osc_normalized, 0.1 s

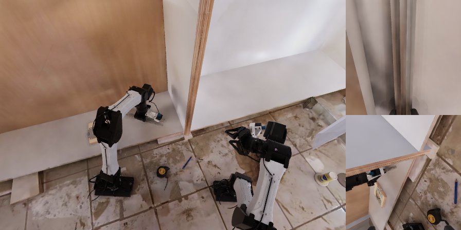R 166 -241 292, 56 56 -61, -43 -43 -79, 60. L 361 192 93, 1 3 -100, -96 26 0, 14. Camera -184 4 992, 54 1 -84, 4 -100 1

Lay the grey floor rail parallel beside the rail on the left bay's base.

[0.000, 0.000, 0.000, 0.000, 0.000, 0.000, -0.26, 0.000, 0.000, 0.000, 0.000, -0.009, 0.001, 0.82]
